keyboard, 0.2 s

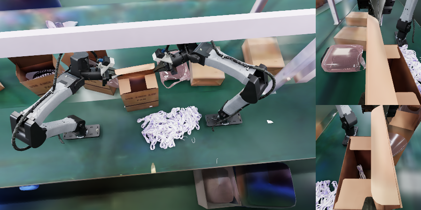R -15 755 494, -85 49 -19, -23 -1 97, 0. L -183 768 486, 93 30 20, 20 2 -98, 2. Camera 1048, -1 92 39, 100 1 0

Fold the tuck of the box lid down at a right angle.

R> r3 L> x2
